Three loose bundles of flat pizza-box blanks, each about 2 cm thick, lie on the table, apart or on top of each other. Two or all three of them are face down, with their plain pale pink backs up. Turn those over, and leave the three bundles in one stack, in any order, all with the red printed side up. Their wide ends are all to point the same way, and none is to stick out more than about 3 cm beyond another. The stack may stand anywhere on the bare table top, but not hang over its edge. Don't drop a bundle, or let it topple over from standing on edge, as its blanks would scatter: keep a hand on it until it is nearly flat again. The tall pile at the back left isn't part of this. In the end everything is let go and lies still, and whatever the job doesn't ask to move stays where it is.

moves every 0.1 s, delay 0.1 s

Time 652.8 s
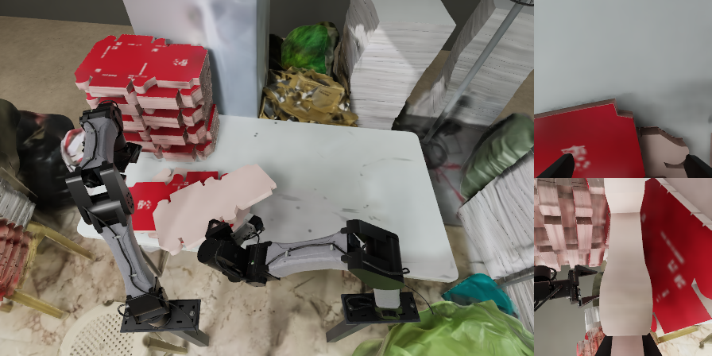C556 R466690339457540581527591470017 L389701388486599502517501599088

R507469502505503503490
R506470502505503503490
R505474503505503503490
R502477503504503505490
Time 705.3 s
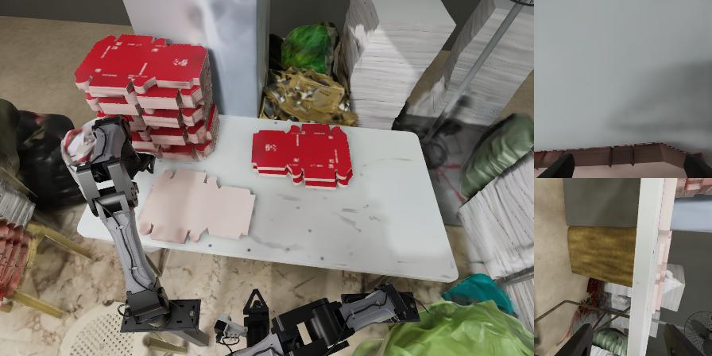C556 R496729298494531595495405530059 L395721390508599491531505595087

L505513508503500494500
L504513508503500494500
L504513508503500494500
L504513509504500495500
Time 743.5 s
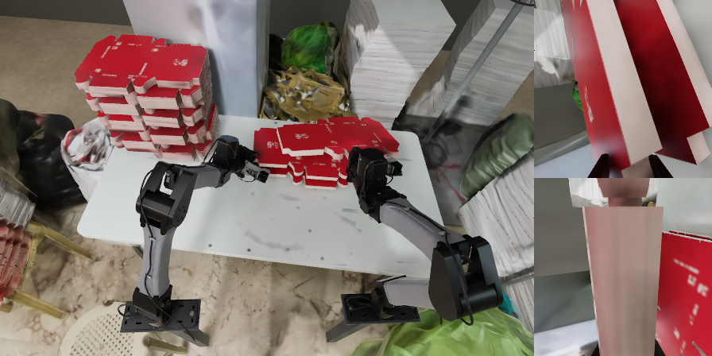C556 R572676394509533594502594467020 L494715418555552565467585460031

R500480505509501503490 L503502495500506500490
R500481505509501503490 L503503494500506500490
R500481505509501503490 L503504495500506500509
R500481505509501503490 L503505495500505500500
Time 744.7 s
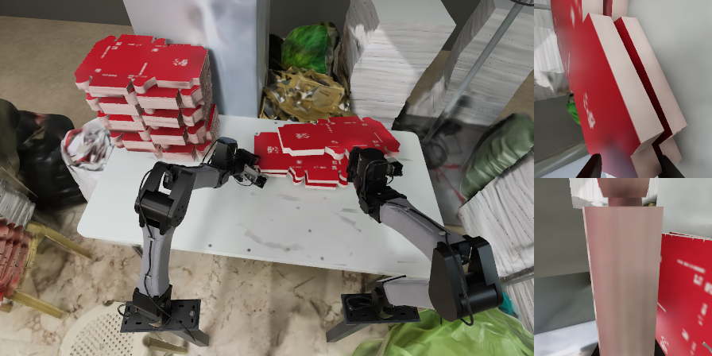C556 R573676394510533594502594467020 L495718413560555558463584460044

R494482506509500503490 L476489494504498499500
R491483507509501503490 L472487493504498499500
R482485510509502503490 L468488486503498500500
R474488512509503503490 L465495478
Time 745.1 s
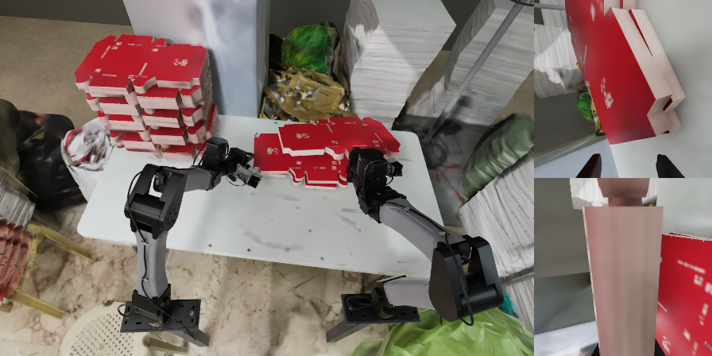C556 R572676394511533594502594467020 L488711412561550561465587464044

R475489514509503503490 L472503479497498502500
R475489518509504504490 L472503477497499501515
R476485520510505505490 L471504473496499502515
R476479522512507505490 L467505468495499502508
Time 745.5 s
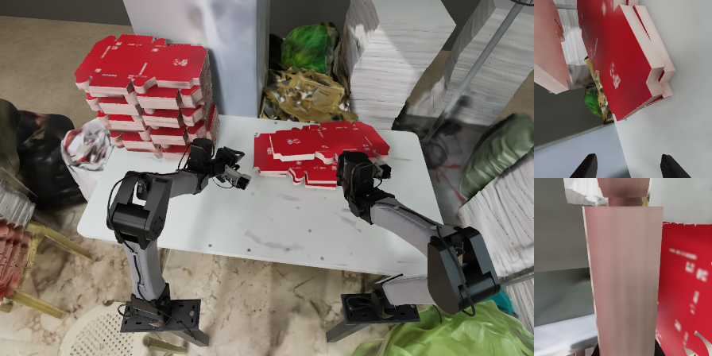C556 R564682393511536592505593463020 L479705405562547563466588467059

R475473524514508506490 L465502468495498502514
R473470525515508507490 L466504466493498502514
R474471524515508508490 L466509462491499502507
R482472521514508508490 L476517470490499502500
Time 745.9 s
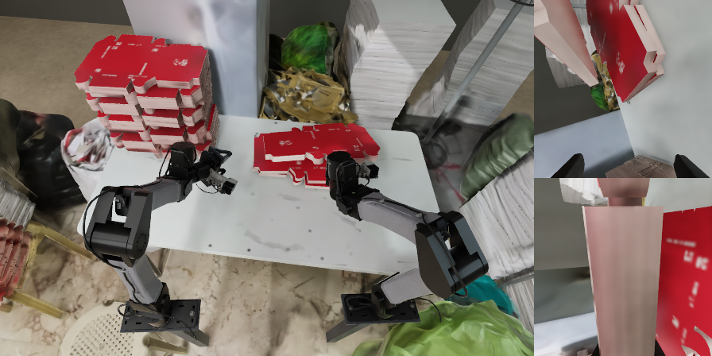C556 R557682396514535593506593464020 L468696397561544566467590471072

R484476519513508507490 L477520470489499502514
R486480518511508506490 L479521471488499502514
R485482518511508505490 L476520469488499501507
R484484517510507505490 L478518472489499501500
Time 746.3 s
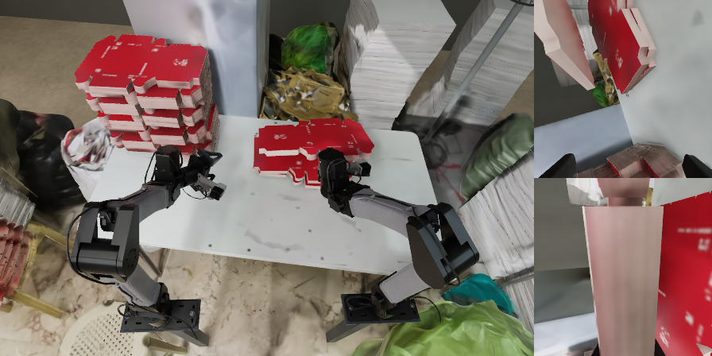C556 R553681398516533593504594466020 L461693391561544566466590472085

R486484516510507505490 L483521474488499501500
R489482515510506505490 L490526479487499501500
R492482514510506506490 L491527481487499501507
R493482514510506506490 L490526482487499500507
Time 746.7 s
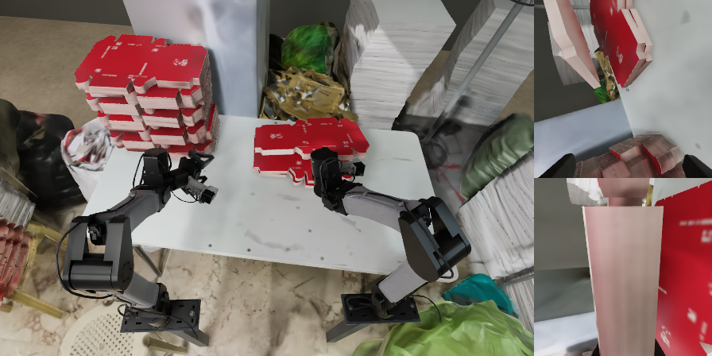C556 R550682399517532593504594467020 L458691387562544565465590472088

R493482514509506505490 L489525482488498500500
R491483514509506505490 L489524483488498500500
R491484513509506505490 L491524483488498500500
R491486512508505505490 L491524484488498500500
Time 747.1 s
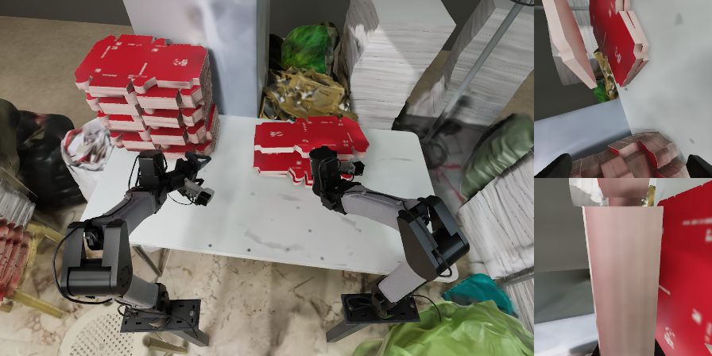C556 R550681400518531593503595468020 L455690385562544565465590472091

R491487512508505504490 L491524484488498500500
R493487512508505504490 L493526486488498500500
R494487512508505504490 L495527487488498500500
R494486512508505504490 L496528488488498500500
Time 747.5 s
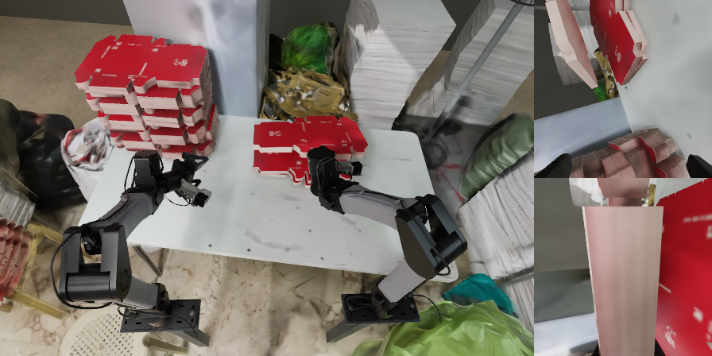C556 R549681400518531593503595468020 L454690384561544565465590472091

R495485512508505505490 L496527489488498500500
R495486512508505504490 L496526490488498500500
R495486510508504505490 L496526490488497500500
R497486507508503505490 L497523491490498500500
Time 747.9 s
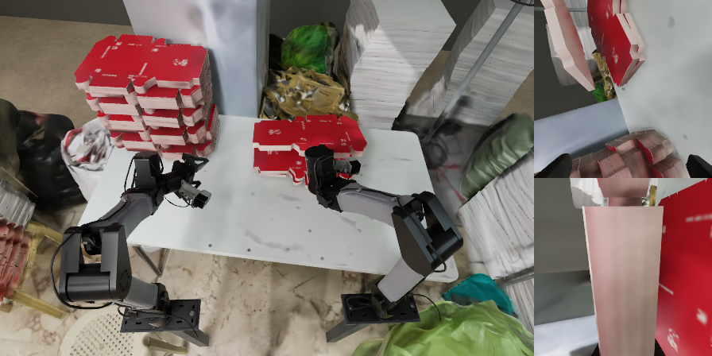C556 R548681402521530593503595469020 L453692383561546564465589470091

R498486505507502505490 L497519494492498500500
R499485505507502505490 L497513498495498500500
R498485505507501505490 L497509501497498500500
R497486504507500505490 L498507501
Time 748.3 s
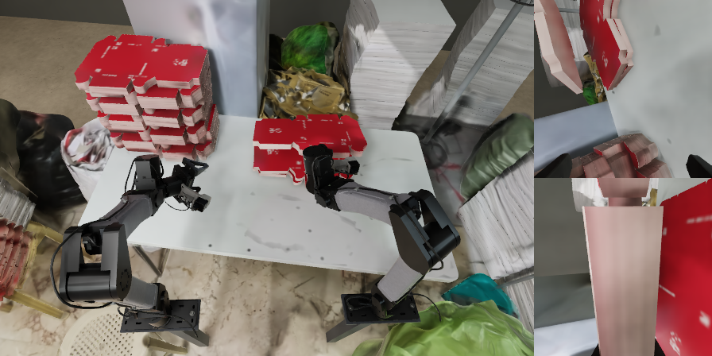C556 R548681402523529593502595470020 L453695381561550561465587464091

R497488504506500504490 L498504501
R497489503506499504490 L498501502
R497489503506499504490 L499500502
R497489503506499504490
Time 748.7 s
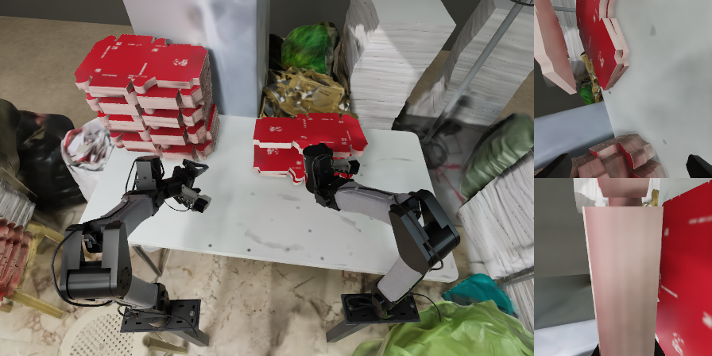C556 R548681402523529593501595470020 L453696381561551561465586463091

R497489503506499504490
R497489503506499504490
R497489503506499504490
R497489503506499504490
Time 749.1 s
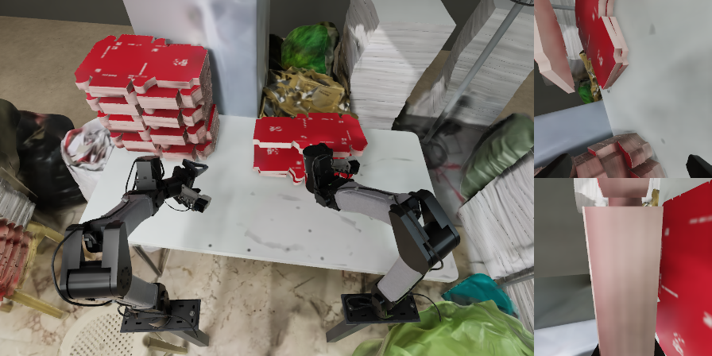C556 R548681402523529593501595470020 L453697381560551561466586462091

R497489503505499504490
R497489503505500504490
R497489503506500504490
R497489503506500504490
R497489503506500504490
R497489503506500504490
R498494503506499504490
R498500503506499504490
R500513503506498504490
R502525503505497504490
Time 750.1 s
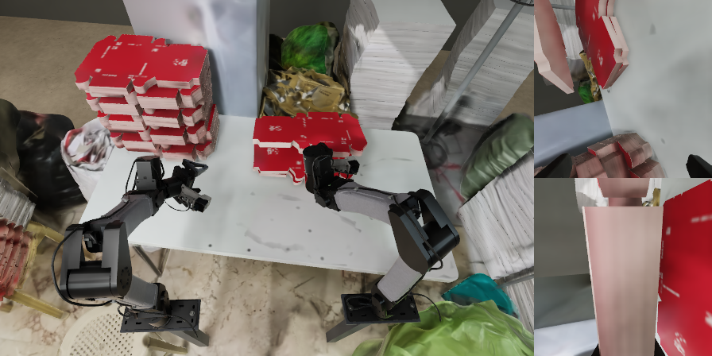C556 R548681402522527594500596472020 L453696381560551562466586462091

R502534503504497503490
R502535504504496503490
R502528506505497504490
R503519507507498505490
